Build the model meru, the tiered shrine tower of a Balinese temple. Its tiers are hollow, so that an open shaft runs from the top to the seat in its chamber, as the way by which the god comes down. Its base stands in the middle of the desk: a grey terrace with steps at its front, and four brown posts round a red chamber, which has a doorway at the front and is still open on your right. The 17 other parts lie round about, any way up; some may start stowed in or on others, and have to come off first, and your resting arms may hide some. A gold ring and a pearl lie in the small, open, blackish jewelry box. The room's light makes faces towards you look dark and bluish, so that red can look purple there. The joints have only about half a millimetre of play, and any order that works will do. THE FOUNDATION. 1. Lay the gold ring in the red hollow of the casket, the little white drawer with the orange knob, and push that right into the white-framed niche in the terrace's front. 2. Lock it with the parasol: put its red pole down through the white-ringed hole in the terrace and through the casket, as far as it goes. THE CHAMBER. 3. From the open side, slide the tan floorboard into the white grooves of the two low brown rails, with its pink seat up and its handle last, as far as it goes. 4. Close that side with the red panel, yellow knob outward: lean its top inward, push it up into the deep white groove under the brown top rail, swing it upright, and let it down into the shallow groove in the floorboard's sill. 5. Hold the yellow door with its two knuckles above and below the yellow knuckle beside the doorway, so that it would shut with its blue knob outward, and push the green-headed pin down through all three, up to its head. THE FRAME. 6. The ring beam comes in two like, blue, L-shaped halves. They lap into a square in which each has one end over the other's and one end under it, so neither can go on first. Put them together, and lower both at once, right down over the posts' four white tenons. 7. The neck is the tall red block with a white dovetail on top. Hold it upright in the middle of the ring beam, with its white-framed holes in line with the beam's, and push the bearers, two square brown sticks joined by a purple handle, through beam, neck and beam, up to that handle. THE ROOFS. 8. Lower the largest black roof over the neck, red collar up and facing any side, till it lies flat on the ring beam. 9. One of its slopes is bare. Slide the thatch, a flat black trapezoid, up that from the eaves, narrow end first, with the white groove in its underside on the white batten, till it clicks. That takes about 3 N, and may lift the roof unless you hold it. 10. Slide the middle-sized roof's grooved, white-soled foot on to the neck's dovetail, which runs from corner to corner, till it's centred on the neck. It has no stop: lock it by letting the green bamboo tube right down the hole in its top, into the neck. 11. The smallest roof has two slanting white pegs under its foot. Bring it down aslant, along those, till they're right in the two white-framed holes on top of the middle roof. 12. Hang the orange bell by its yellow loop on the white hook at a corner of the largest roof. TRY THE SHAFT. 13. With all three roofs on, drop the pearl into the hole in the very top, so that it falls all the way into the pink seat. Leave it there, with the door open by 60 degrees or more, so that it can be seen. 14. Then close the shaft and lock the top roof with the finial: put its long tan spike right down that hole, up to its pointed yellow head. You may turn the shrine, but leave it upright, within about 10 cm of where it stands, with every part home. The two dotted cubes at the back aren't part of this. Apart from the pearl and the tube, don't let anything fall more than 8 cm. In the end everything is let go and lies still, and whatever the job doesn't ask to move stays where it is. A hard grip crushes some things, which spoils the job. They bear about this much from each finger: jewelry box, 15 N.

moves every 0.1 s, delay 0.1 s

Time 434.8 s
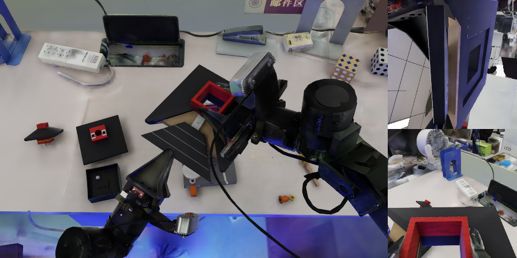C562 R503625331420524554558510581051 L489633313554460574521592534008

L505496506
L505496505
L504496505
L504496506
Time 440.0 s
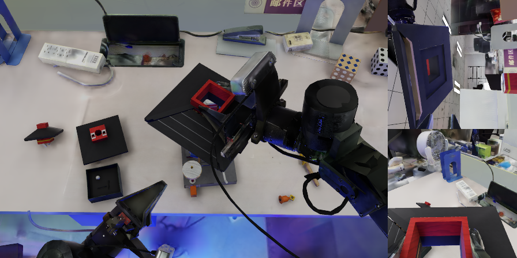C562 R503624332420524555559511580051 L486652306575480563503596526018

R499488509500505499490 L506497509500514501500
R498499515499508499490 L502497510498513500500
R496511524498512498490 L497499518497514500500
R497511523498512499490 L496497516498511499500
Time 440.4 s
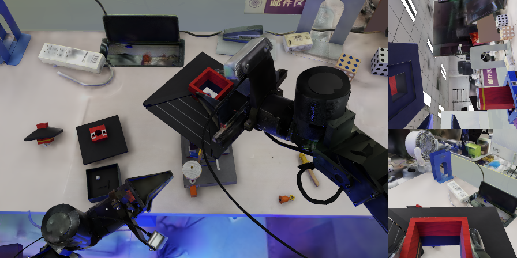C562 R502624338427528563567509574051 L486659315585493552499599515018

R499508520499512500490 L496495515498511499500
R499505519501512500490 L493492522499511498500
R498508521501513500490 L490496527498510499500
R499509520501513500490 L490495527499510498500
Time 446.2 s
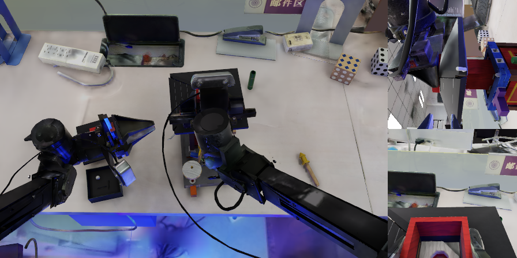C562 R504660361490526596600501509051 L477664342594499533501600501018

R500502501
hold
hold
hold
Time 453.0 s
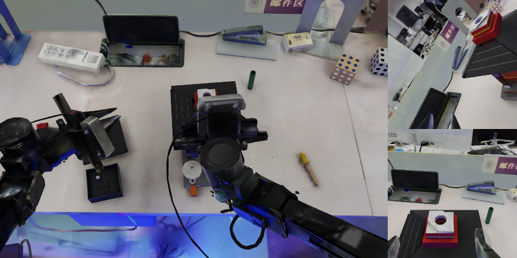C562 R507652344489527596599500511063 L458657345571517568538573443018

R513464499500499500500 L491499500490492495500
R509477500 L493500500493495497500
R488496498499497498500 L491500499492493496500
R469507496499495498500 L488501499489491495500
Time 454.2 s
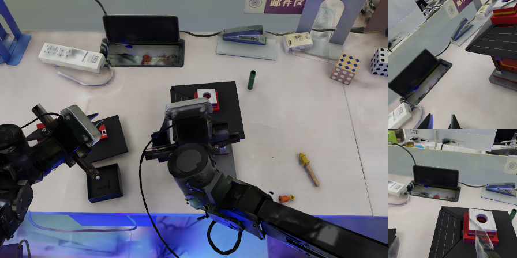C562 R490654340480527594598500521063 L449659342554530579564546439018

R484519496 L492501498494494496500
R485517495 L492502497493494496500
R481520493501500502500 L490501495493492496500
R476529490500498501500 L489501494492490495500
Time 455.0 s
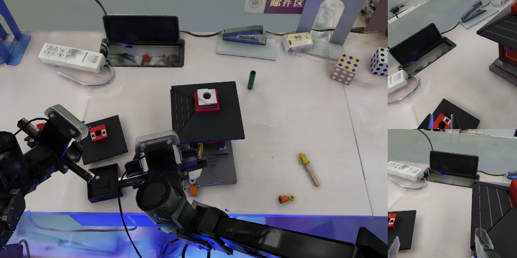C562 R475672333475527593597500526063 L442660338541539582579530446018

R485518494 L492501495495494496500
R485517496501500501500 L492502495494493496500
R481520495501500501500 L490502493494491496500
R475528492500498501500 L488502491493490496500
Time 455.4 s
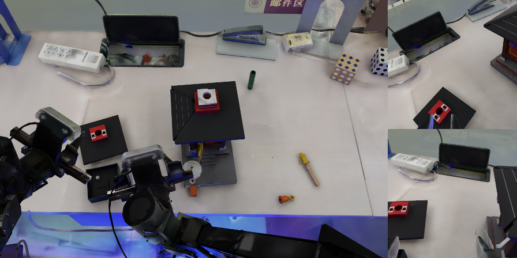C562 R468680331473527592596499528063 L439661336535543583585522453018

R484517495 L492502495495493497500
R482513502 L491503494494493496500
R474515506501500502500 L489503492494491496500
R470523505 L487502489493489495500
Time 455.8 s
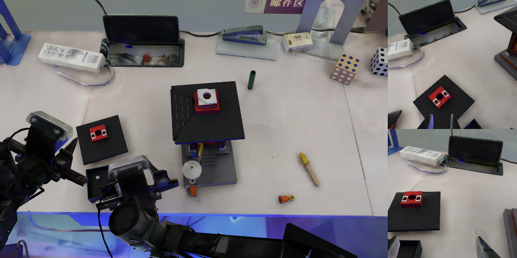C562 R459687330471527592595501530063 L436663333529548583591514460018

R482516502 L492502494495493497500
R482511508501499501500 L492502493496493497500
R476511515 L490503491495491496500
R472518518 L487504488494488496500
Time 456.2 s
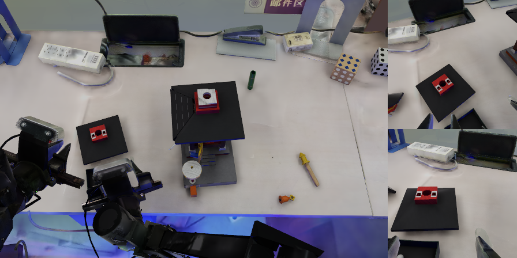C562 R450693332469526592595502531063 L432663329522551583595508470018

R483514512 L491504492495492497500
R487512515 L493503493496494497500
R485512520 L493502493496494497500
R486515522500499499500 L493502493496493498500
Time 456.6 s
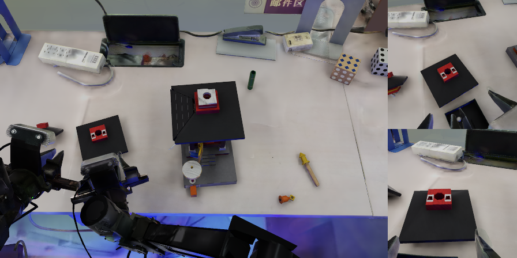C562 R442697338469526592595502532063 L429665326516556582598502479018

R490514518 L493501494497494498500
R493508512 L495501496498496499500
R494505510 L498500499
R496505510
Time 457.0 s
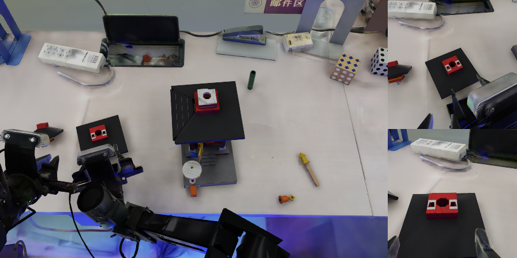C562 R439700344469526591595502532063 L428665324512557581599500485018

R498506511
R499506510
R498505509
R498505508
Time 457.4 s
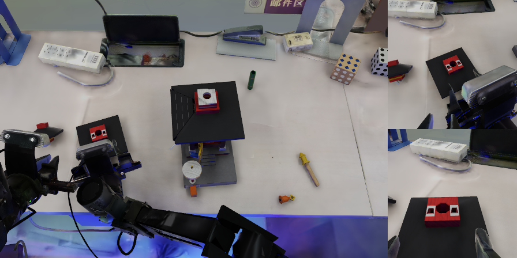C562 R438702347469526591595502532063 L428665324512558581599500485018

R498505508
R499505507
R500504505
R500503503
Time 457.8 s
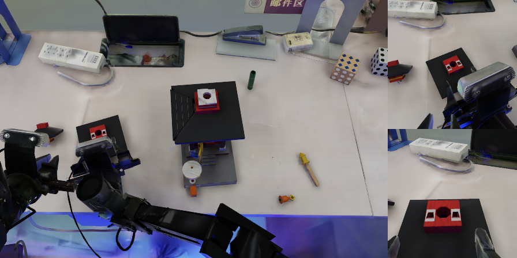C562 R438702349469526591595502532063 L428665324512558581599500485018

R500502502
R500503501
R500503501
R500502501
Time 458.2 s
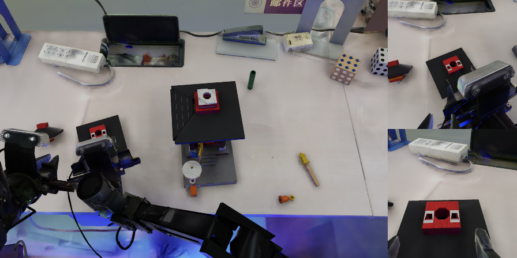C562 R438703349469526591595501532063 L428665324512558581599500485018

R500502501
hold
hold
hold
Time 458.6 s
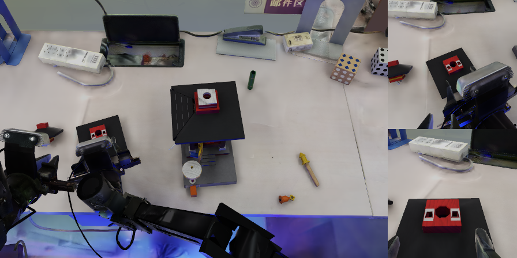C562 R438703349469527591595501532063 L428665324512558581599500485018

hold
R498502508
R496504514
R498506516
R498506513
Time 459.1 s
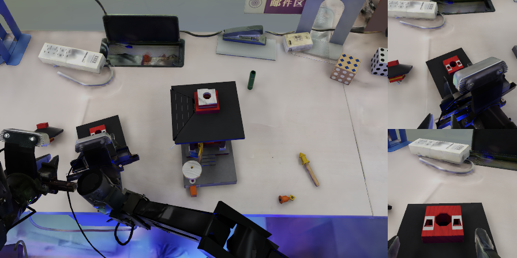C562 R437704354469526591595501532063 L428665324512558581599500485018

R497504509
R497503506
R498503506
R499502504
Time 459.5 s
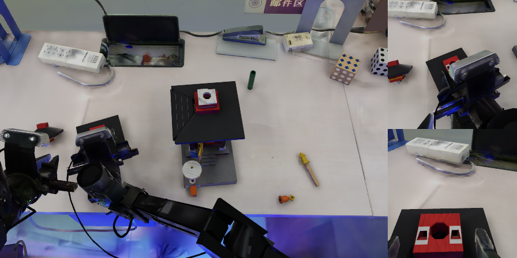C562 R435705357468526591595501532063 L428665324512558581599500485018

R499502505
R498502506
R498503505
R499503503
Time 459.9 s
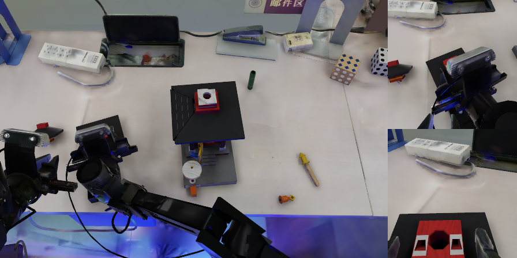C562 R435706359468526591595501532063 L428665324512558581599500485018

R500502501
R500501500500500499464
R500501500500500499464
R500501500500500499478
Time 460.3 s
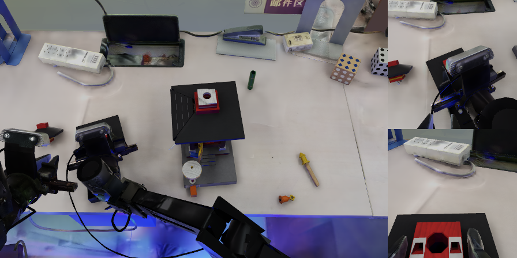C562 R435706360469526591595501532039 L428665324512558581599500485018

R500501499500500499490
R501501499500500499490
R501500500500500499490
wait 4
R501490500
R501480499
R504467501
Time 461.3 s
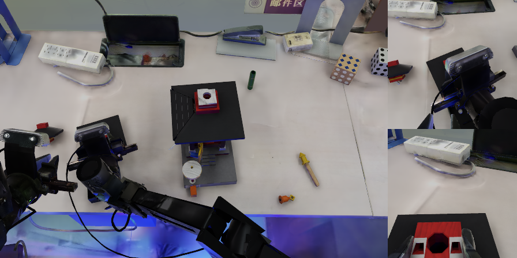C562 R435705359469528591595498533039 L428665324512558581599500485018

R506455503501501503490
R507451505502502505490
R511454506501502505490
R515457506501502504490
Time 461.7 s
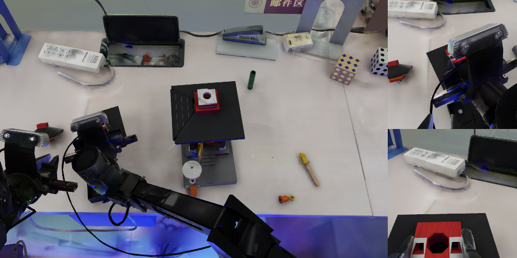C562 R438692360470528591595498532039 L428665324512558581599500485018

R516456506501502504490
R518457505502502505490
R521460504502502504490
R522462505502503504490
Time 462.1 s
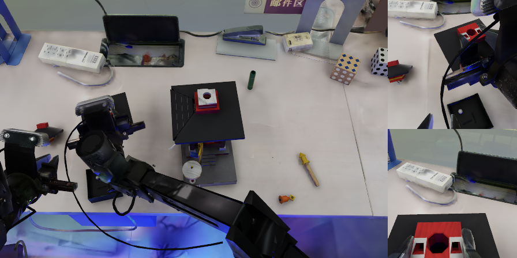C562 R445679362472527592596499529039 L428665324512558581599500485018

R524462504502503505490 L503492503502502499500
R526463503502503505490 L506484507503503497500
R527464503502503505490 L509480509504504496500
R528465502502503504490 L515483518506507494500
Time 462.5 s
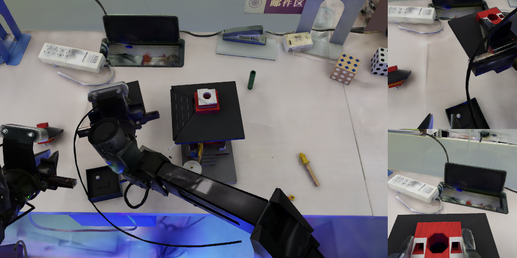C562 R455668363475526593597500525039 L429661326515555582598499482018

R529467500502502504490 L520485526508509493500
R529469499502502504490 L523485530509510492500
R530470499502502505490 L523484530510510492500
R531471498502503505490 L524484529510510492500
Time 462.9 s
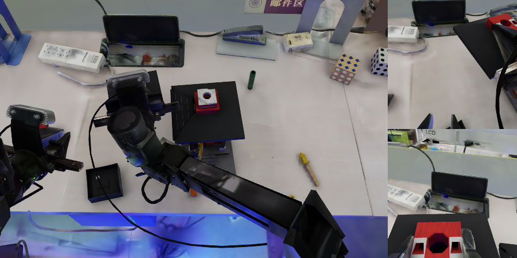C562 R467659363478525594597501522039 L436657336529547584596493471018

R531472497502503505490 L524485528510510492500
R532474495502503504490 L525486526510510492500
R533476494502503504490 L525488524509511492500
R533477494502502504490 L525488522509511493500
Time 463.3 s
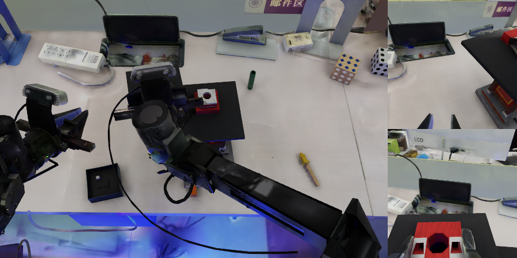C562 R480651361482524595598502518039 L445655347543536583590487459018

R534479493503503505490 L525489520509511493500
R534482492503503505490 L525490518510512493500
R533483492503503505490 L525491516509512493500
R534485491503503505490 L525492514509512493500
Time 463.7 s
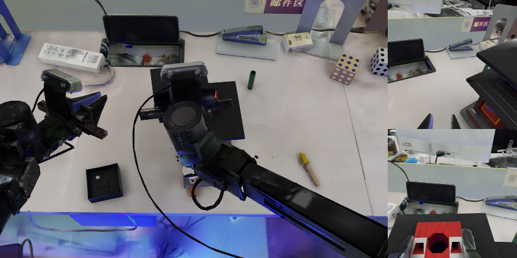C562 R494647357485523596599503515039 L453654355556524579583484446018

R534487490503503505490 L526494512509512494500
R533489489503502505490 L525494510509512494500
R531497489503502505490 L525496507509513494500
R530504489503502505490 L526498505509513494500
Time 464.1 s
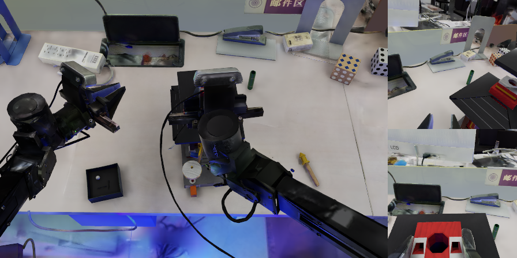C562 R508646352488522597599505511039 L463654359568513572573484433018

R527507490503502504490 L524499504508512495500
R515508497504502505490 L526502501509514495500
R504509503504501505490 L530505499511517495500
R499504504503501504490 L532510494511519495500
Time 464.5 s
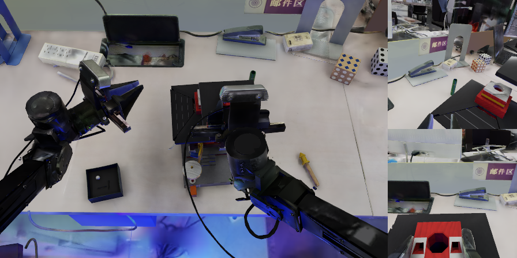C562 R515653350491520597599506508039 L472658361580503560560486421018

R499497503502500503490 L532512489511520495500
R499492502503500504490 L527512486511518496500
R499493502503500504490 L520510486509514497500
R498493501502500503490 L515508487508511498500
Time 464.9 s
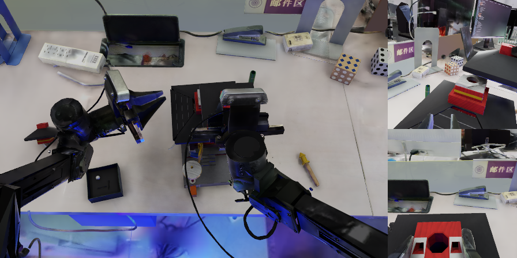C562 R515654350491520598599506508039 L483664358591493540540493409018

R498493501502500503490 L510505490506508498500
R499494501502500503490 L508505491504507499500
R499495501 L507504492503506499500
R499497501 L506504493503505499500
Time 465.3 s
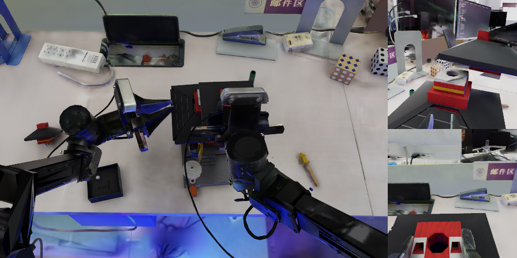C562 R515652351490518598599508508039 L486667355594490531531497405018

L505504493503504499500
L504504493502504500500
L504504494502504500500
L504505494502504500500
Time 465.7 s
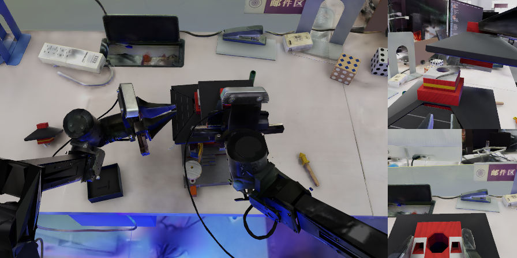C562 R515652351490518598599509508039 L488669353596489527527500404018

L503503495502503500500
L502501496
L501499498
hold
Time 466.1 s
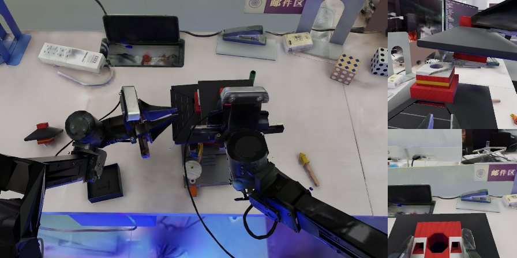C562 R515652351490518598599509508039 L488670353596488525525501403018

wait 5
R498502502501500502490
R497504504502500504490
R498504503502500504490
R499503501
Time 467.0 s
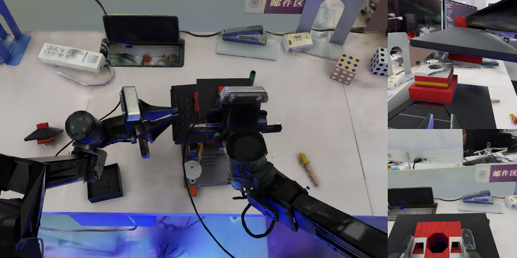C562 R514653352490515598599512508039 L489670352596488524525501403018

hold
R500502500
R500503500
R500503500
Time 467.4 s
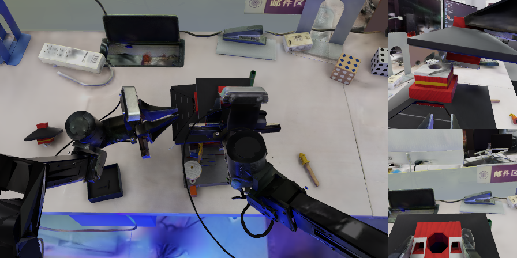C562 R514652352490515598599513508039 L489670352596488524525501403018

R501502499
hold
hold
hold
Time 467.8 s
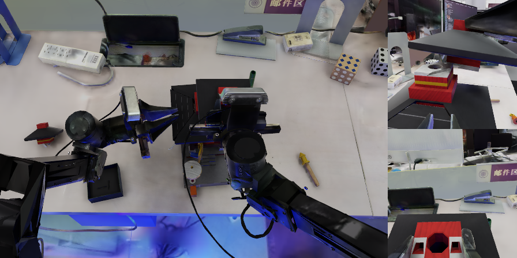C562 R514653352490515598599513508039 L489670352596488524524501403018

hold
R499501500
R498502501
R497502502
R496502503
R495501504
R495500504
